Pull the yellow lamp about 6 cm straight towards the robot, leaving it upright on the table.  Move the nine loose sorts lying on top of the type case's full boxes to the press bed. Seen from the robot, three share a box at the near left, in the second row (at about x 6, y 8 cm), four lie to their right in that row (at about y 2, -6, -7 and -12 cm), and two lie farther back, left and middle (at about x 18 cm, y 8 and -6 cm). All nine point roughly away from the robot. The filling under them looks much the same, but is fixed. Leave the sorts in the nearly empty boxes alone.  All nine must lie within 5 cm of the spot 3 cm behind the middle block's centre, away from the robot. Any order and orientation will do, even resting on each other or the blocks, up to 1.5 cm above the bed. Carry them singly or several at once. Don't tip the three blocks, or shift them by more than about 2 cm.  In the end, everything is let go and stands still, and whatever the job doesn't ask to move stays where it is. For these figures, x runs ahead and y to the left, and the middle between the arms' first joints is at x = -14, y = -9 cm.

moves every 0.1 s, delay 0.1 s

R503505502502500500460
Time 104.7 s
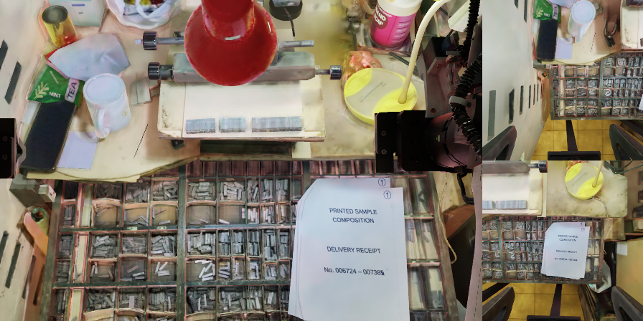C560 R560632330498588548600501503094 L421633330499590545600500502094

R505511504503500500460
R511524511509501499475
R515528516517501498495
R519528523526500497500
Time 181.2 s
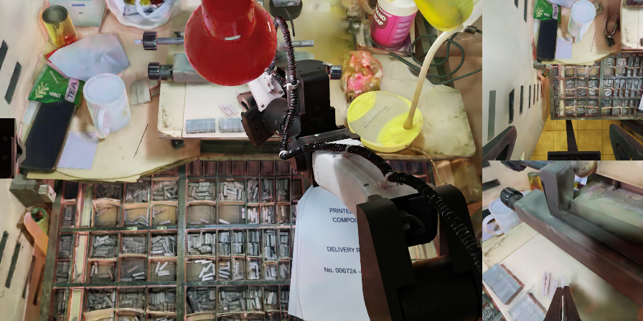C560 R506671381443545569576496565002 L421633330499590544600500502094

R498509495496500500499
R498509495496500500499
R498508496496500500499
R498508495496499500499
R498508495496499500499
R498508496496499500499
R498508496496500500499
R498508496496500500499
R498507496496500500499
R498507496496500500499
R498507496496500500499
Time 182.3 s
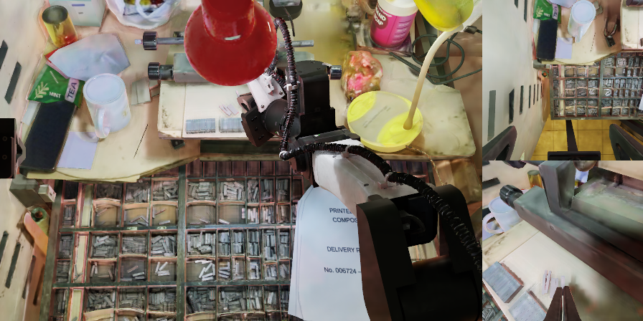C560 R506672380443546568576497565002 L421633330499590544600500502094

R498507496497500500499
R498506497497499500499
R497506496497499500499
R497506496497499500499
R498506497497500500499
R498506497497500500499
R498506497497500500499
R498506496497499500499
R497506496497499500499
R497506497497499500499
R498505497
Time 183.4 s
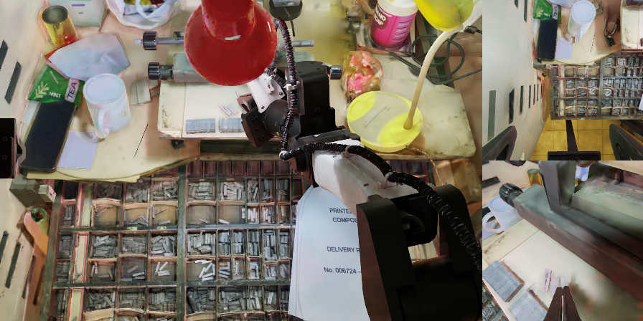C560 R506673380443547568576497565002 L421633330499590544600500502094

R498505497
R498505498
R498505498
R498510498497500500499
R498514498496500500499
R498514498496500500521
R498511498496500500521
R498498497499500501515
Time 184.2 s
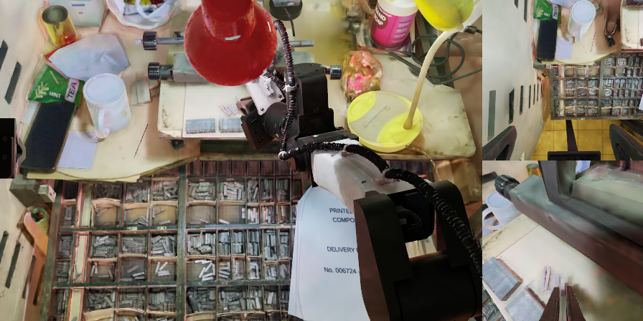C560 R506675380444549567576498565022 L421633330499590544600500502094

R498487497502500501500
R498475496505500502500
R498464494507500503500
R498464488507499503500
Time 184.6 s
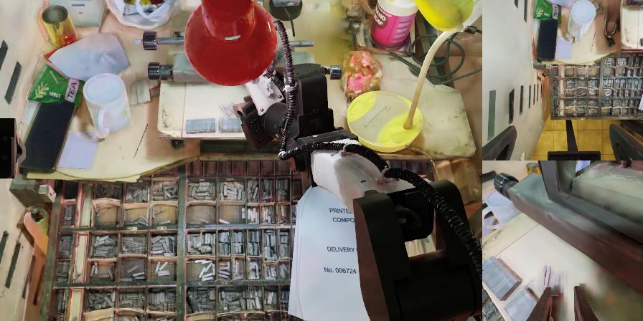C560 R506674380444548567576498565022 L421633330499590544600500502094

R498467482506499502500
R496477466504499502500
R495485454503499502500
R493490440498503501500
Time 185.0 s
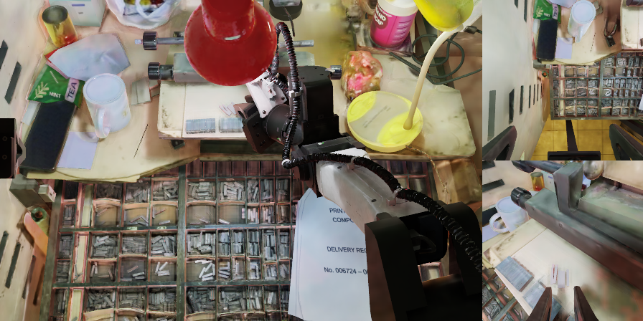C560 R506671372443547568575497566022 L421633330499590544600500502094

R492488436496507500500
R491492440491512499500
R494503445486516498500
R497518454481520496500
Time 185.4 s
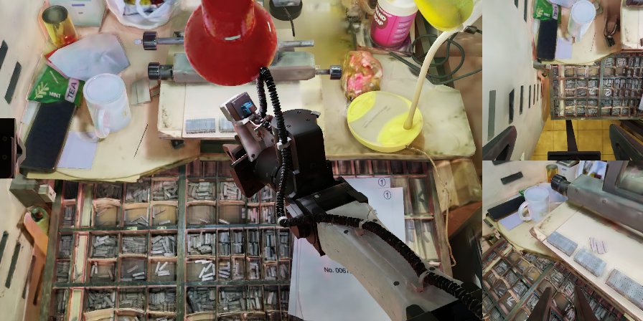C560 R500668352446550567578499563022 L421633330499590544600500502094

R500530459478522495500
R500536466477523494500
R501536471478524494500
R499537480479524494500
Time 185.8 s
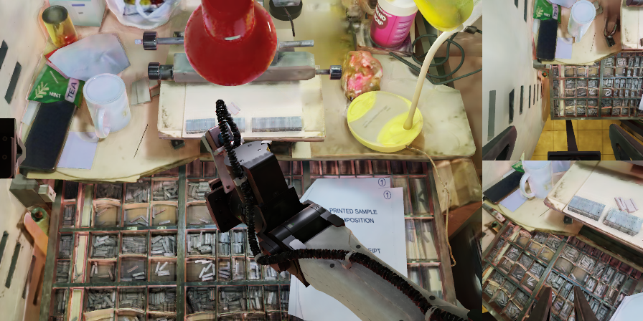C560 R496677338460568562586505550022 L421633330499590544600500502094

R496537488479524494500
R493533495481524495500
R492531497482524496500
R493532498482523496500
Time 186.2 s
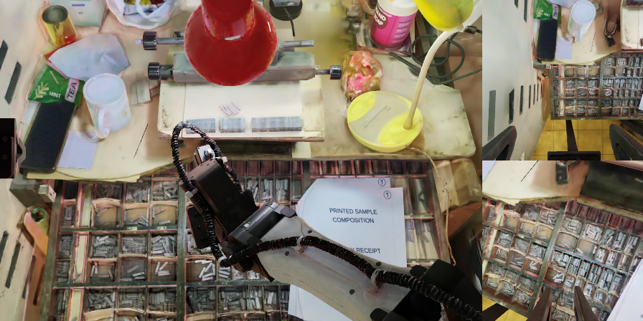C560 R492691334477583551595507531022 L421633330499590544600500502094

R494535498481522495500
R495538499481521494500
R495540499481521494500
R496545499480520494500
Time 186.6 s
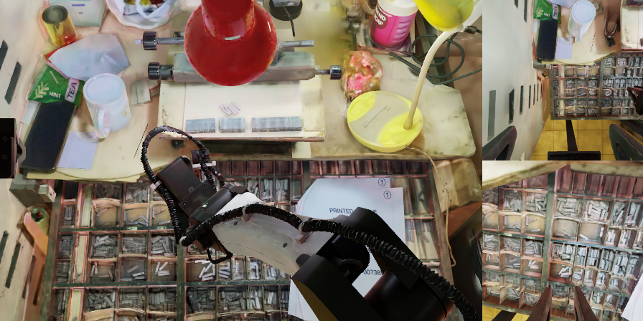C560 R488703335490592538599506511022 L421633330499590544600500502094

R496548499479520494500
R498551500480517495500
R500552502482515496500
R503546501486511497500
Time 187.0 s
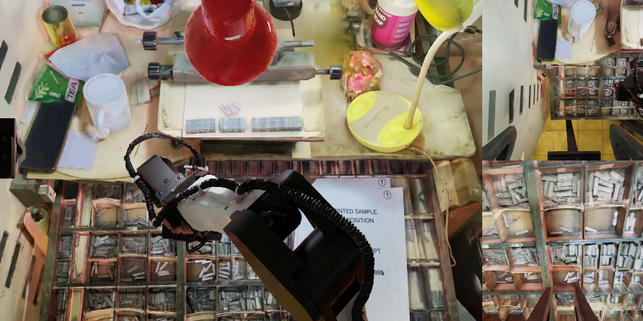C560 R483720337500597524600501496022 L421633330499590544600500502094

R505538503491508498500
R505525502494505499500
R501516504497503501500
R499508505498502502500
